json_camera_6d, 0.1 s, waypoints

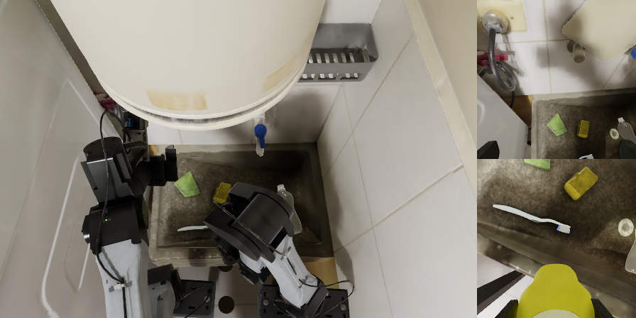R -17 230 952, -24 -3 97, 90 -39 21, 57. L -187 -21 697, 4 -50 87, 100 5 -2, 92. Camera 1097, 1 -44 -90
{"right": {"position": [-0.017, 0.230, 0.952], "rotation": [-0.368, -0.922, -0.116, 0.898, -0.385, 0.212], "gripper": 0.057}, "left": {"position": [-0.187, -0.021, 0.697], "rotation": [0.033, -0.865, -0.501, 0.999, 0.047, -0.016], "gripper": 0.092}}

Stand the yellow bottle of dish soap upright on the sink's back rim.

{"right": {"position": [-0.015, 0.242, 0.951], "rotation": [-0.629, -0.759, -0.168, 0.690, -0.644, 0.331], "gripper": 0.046}, "left": {"position": [-0.187, -0.021, 0.697], "rotation": [0.033, -0.864, -0.502, 0.999, 0.047, -0.016], "gripper": 0.092}}
